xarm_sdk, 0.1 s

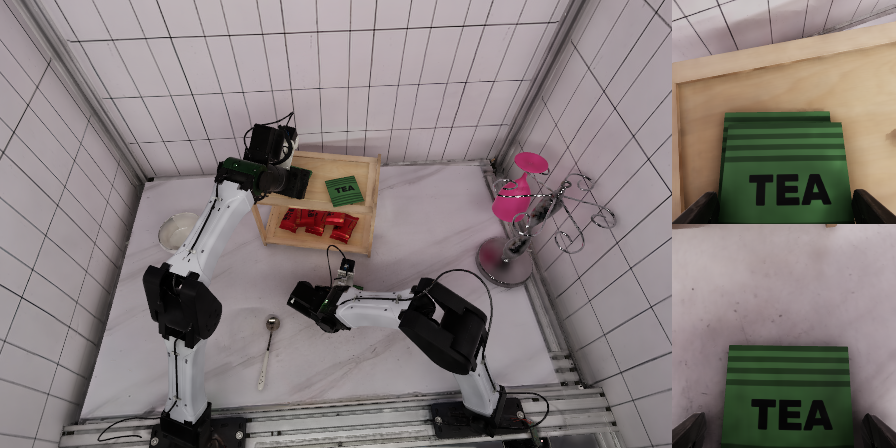R 295 -31 17, 57 -20 -80, -33 -94 0, 91. L 519 86 239, 60 -26 -76, -38 -92 1, 77. Camera -99 10 948, 56 -3 -83, -7 -100 -1
right.set_servo_cartesian([295.4, -30.7, 17.4, 179.7, -37.3, -19.1])
right.set_gripper_position(845)
left.set_servo_cartesian([518.5, 85.5, 239.0, 179.3, -40.6, -22.1])
left.set_gripper_position(715)

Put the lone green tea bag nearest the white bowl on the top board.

right.set_servo_cartesian([293.1, -33.6, -1.4, 180.2, -37.5, -19.4])
right.set_gripper_position(850)
left.set_servo_cartesian([526.6, 84.7, 230.6, 179.6, -41.2, -22.3])
left.set_gripper_position(850)
